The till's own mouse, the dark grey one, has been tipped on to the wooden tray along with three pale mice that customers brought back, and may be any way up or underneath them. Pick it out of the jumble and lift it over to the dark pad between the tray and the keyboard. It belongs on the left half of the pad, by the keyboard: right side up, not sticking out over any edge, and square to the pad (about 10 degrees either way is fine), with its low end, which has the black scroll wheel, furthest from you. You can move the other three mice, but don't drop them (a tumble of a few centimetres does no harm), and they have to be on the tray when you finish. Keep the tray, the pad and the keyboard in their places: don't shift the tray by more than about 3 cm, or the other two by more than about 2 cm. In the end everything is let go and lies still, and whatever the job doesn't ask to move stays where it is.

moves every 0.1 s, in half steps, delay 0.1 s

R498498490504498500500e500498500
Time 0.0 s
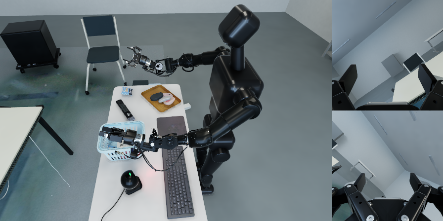C545 R422670571408462508534428560087e540678556 L420671392406466504518440422088e542681387

R494498460512490499500e498496500
R488494415524478495500e496490500
R486498375536468494500e494486502
R494506342546458492500e490480500
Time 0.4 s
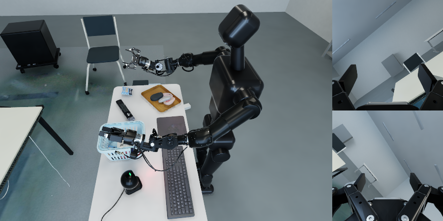C545 R421671559406465493526420553087e540676556 L420671392406466504518440422088e542681387

R507528320555452489500e490478502
R525552313565448487500e490474502
R547584320573444485500e490472500
R568614341579444484500e488470499
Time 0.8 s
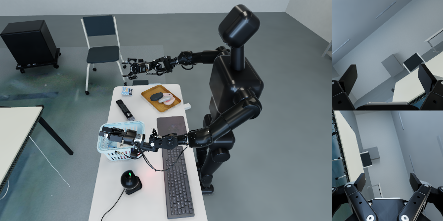C545 R424681523415488450504402518087e538672556 L420671392406466504518440422088e542681387

R584640374583444482500e490468500
R600656419587444480500e490466500
R608664469591448482500e492464502
R609662519591450482500e494464502
